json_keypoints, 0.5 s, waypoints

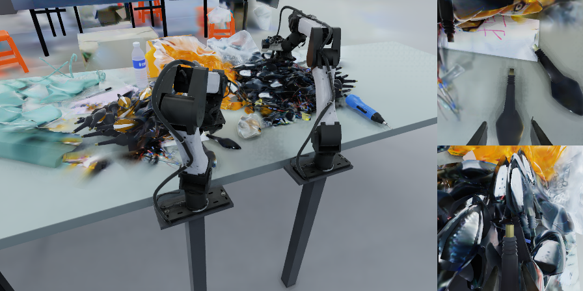R 549 -346 182, 60 24 -76, 79 -25 55, 20. L 227 115 94, 39 2 -92, 1 -100 -2, 42. Camera -594 414 678, 74 -32 -59, -39 -92 1
{"right": {"points": [476.1, -375.7, 273.3, 532.5, -341.4, 171.2, 564.5, -351.6, 193.4]}, "left": {"points": [179.3, 112.4, 204.2, 226.8, 83.8, 93.4, 226.2, 145.4, 94.4]}}

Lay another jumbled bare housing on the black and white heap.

{"right": {"points": [478.2, -375.7, 269.1, 543.2, -343.6, 172.9, 559.0, -348.6, 184.0]}, "left": {"points": [179.6, 112.2, 204.3, 227.0, 83.5, 93.5, 226.5, 145.3, 94.5]}}
